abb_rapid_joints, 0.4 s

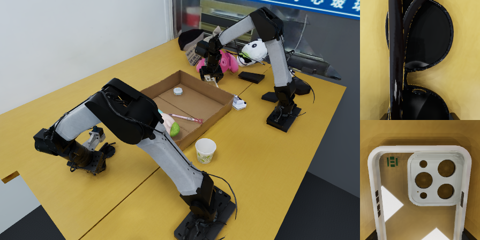R joints 1 119 80 -43 8 44, 410 -328 16, 14 -14 -98, -69 -72 1, 74. L joints 23 125 87 -52 22 86, 397 408 15, 15 -34 -93, -90 -43 1, 54. Camera -134 586 651, 48 -58 -66, -77 -64 1
T_ROB_R: MoveAbsJ [0.7,119.0,80.1,-43.3,8.1,43.7], vmax, fine, tool0;
T_ROB_R: g_MoveTo 74.1;
T_ROB_L: MoveAbsJ [22.7,124.9,87.3,-51.7,22.2,86.5], vmax, fine, tool0;
T_ROB_L: g_MoveTo 54.2;

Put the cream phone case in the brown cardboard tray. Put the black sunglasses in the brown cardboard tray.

T_ROB_R: MoveAbsJ [1.8,112.8,89.9,-58.4,8.1,40.9], vmax, fine, tool0;
T_ROB_R: g_MoveTo 66.9;
T_ROB_L: MoveAbsJ [18.9,119.8,97.1,-65.9,22.5,84.2], vmax, fine, tool0;
T_ROB_L: g_MoveTo 47.3;
